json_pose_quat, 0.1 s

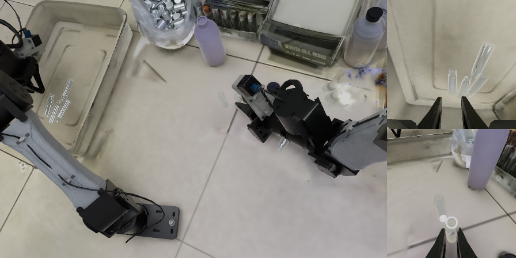R 267 81 43, 52 76 -38, 83 -56 0, 16. L 300 620 69, -19 -1 -98, -4 -100 2, 28. Camera -8 -12 696, 30 28 -91, 10 -96 -26
{"right": {"position": [0.267, 0.081, 0.043], "rotation": [0.261, -0.736, -0.387, -0.490], "gripper": 0.016}, "left": {"position": [0.300, 0.620, 0.069], "rotation": [0.008, 0.995, -0.019, -0.094], "gripper": 0.028}}

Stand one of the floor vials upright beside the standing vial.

{"right": {"position": [0.267, 0.081, 0.040], "rotation": [0.259, -0.739, -0.389, -0.486], "gripper": 0.003}}
